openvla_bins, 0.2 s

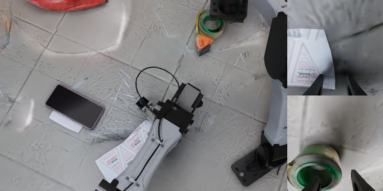R 244 -231 999, 7 23 97, 99 11 -10, 49. L 68 113 941, 1 26 96, 72 -67 18, 40. Camera 950, 0 -27 -96

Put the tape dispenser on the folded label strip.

128 127 127 128 128 128 133 127 129 128 127 129 128 93
